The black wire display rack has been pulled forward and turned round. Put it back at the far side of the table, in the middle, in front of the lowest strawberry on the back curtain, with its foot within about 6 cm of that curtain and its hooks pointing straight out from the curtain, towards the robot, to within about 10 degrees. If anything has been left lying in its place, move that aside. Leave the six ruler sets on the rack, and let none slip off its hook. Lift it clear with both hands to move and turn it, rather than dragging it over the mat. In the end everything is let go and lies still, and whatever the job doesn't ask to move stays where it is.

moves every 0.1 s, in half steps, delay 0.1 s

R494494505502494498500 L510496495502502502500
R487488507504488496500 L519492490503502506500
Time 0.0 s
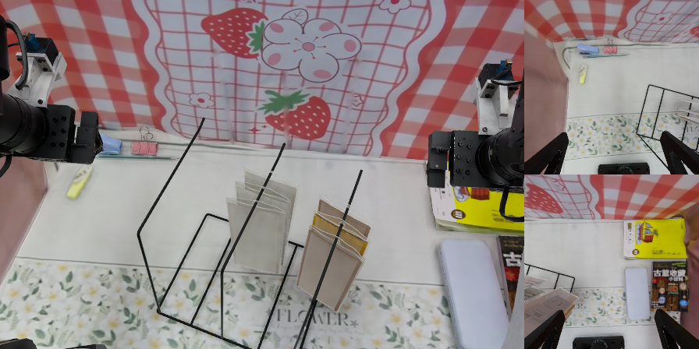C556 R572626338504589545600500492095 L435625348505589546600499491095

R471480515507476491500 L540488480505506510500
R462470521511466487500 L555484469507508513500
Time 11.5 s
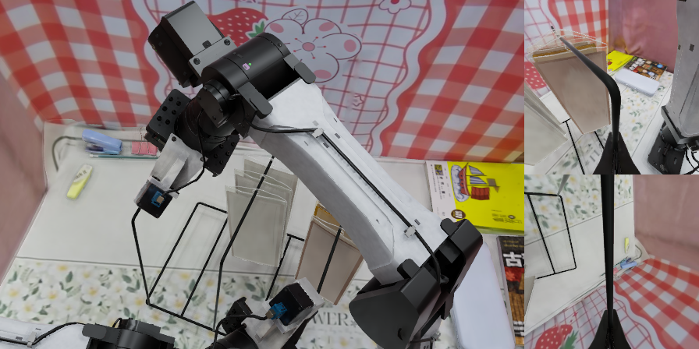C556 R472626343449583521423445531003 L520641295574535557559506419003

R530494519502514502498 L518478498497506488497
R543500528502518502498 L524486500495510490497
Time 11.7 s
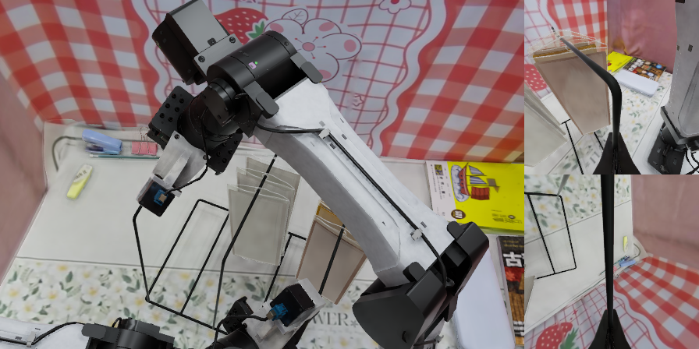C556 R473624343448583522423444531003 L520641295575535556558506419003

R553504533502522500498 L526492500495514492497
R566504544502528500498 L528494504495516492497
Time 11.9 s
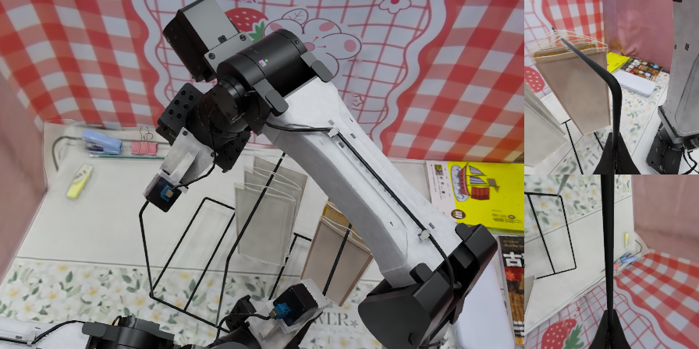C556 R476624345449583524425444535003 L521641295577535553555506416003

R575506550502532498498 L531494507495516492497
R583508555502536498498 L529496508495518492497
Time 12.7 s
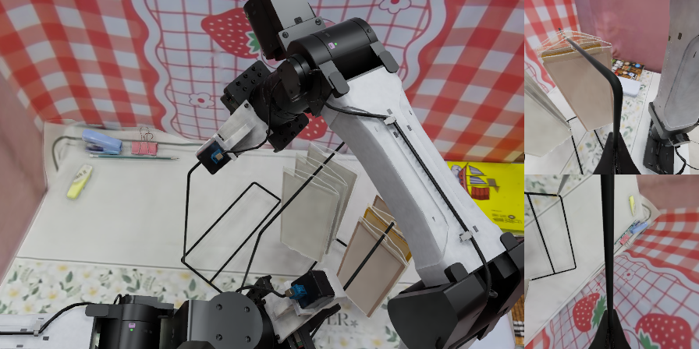C556 R496624356455582535437443553003 L527640296586535536537505407003

R589512550501546490498 L497492514497516488497
R576512543501542490498 L497492510495512490497
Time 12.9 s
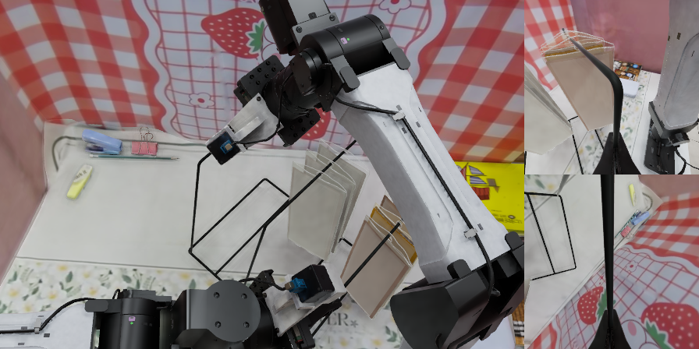C556 R502624360458582538442443559003 L527640298588535531532505405003

R580514545501544490498 L491496513495512490497
R586516547501548490498 L489500517495514494497
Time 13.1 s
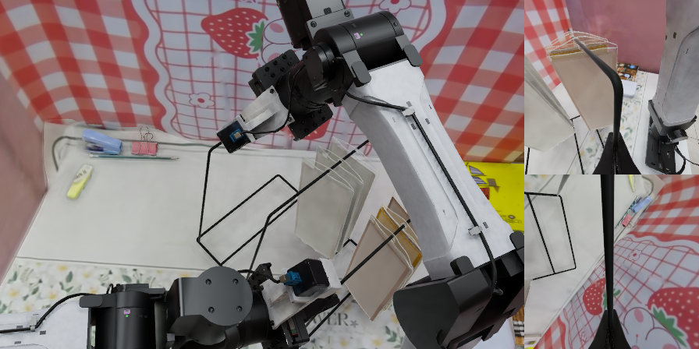C556 R505624362461583540446444563003 L527639298589534529529505405003

R595516554501556490498 L480506522496516496497
R597516558499558488498 L474510524494514497497
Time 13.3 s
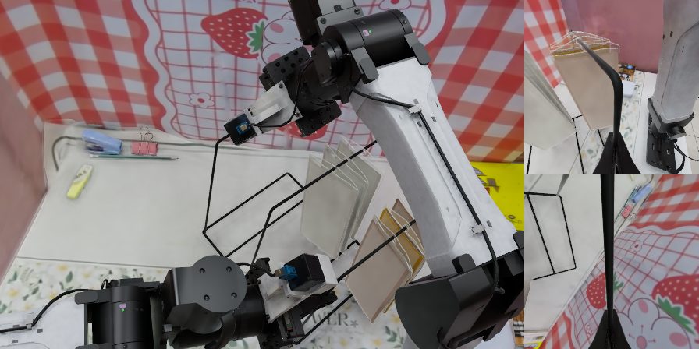C556 R511624366465583544453444568003 L525639300591533524524505403003

R593516550499560488498 L466510527494512497497
R590514546497560488498 L462512529492512499497
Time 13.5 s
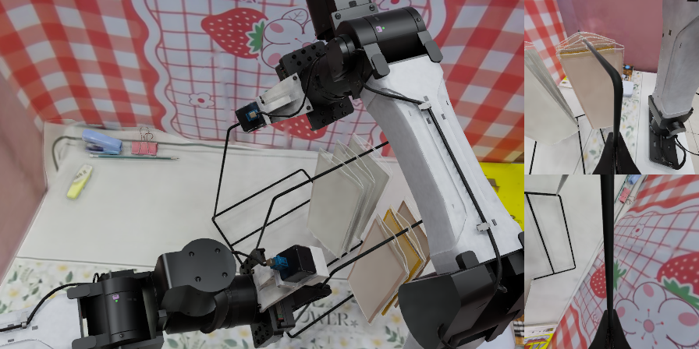C556 R515624368469583547459444572003 L524639301592532521521505402003

R586520539495560486498 L457514532492510501497
R581524531493560487498 L453518532490508501497
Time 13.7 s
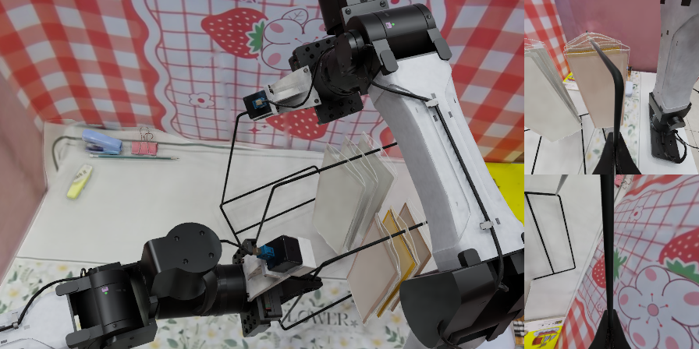C556 R520623371474582551468443576003 L521638304593531518517506402004

R574530522491556487498 L452522530488506501497
R568530516489554487498 L452524528488506503497
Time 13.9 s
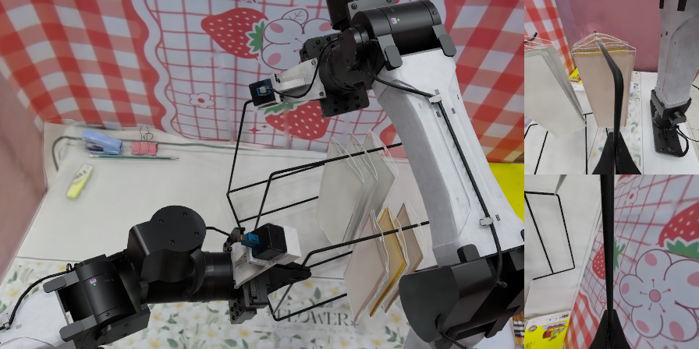C556 R524623373480582553477443579003 L517637307594530516514506401004

R557536509491546487498 L462530525490502501497
R549544504493540487498 L468534523492502501497
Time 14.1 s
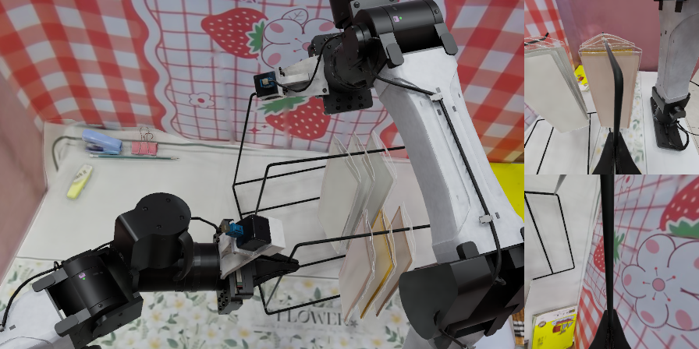C556 R527623374486582555484443581003 L514637309595529514512507401004

R540556498493532487498 L481546514490500501497
R536556497493526489498 L489550509490500503497
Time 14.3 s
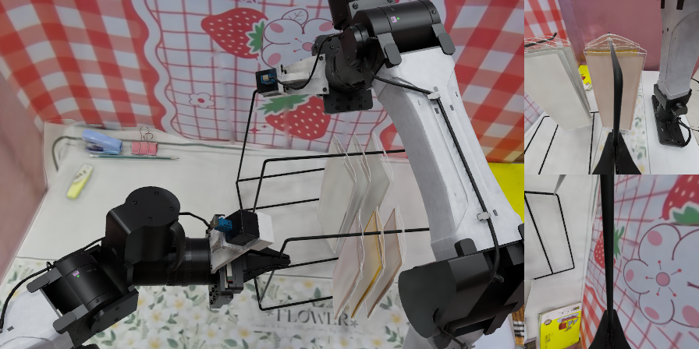C556 R528627375490584554490445583003 L511639311595529513512506401004

R534538495497520488498 L496536504492500501497
R530526495499518488498 L498532504494498501497
